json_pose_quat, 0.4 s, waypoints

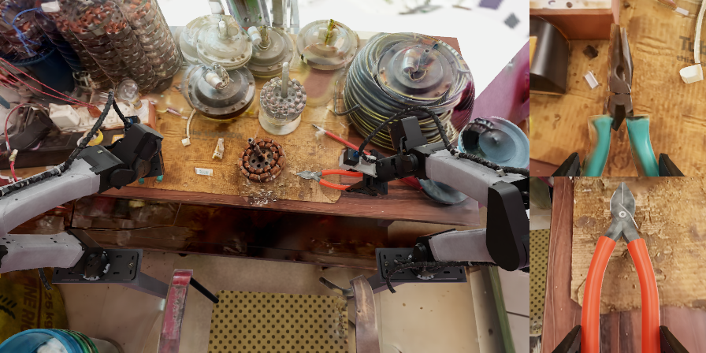R 213 -241 51, 9 65 -76, 99 -15 -1, 54. L 255 285 79, 53 6 -84, 14 -99 1, 57. Camera -149 -19 909, 40 0 -92, 0 -100 -1
{"right": {"position": [0.213, -0.241, 0.051], "rotation": [0.231, -0.712, -0.610, -0.260], "gripper": 0.054}, "left": {"position": [0.255, 0.285, 0.079], "rotation": [0.013, -0.958, -0.070, -0.278], "gripper": 0.057}}

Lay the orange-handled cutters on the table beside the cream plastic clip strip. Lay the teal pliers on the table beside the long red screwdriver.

{"right": {"position": [0.190, -0.195, 0.115], "rotation": [0.252, -0.701, -0.602, -0.288], "gripper": 0.013}, "left": {"position": [0.224, 0.337, 0.134], "rotation": [0.002, -0.957, 0.001, -0.291], "gripper": 0.017}}
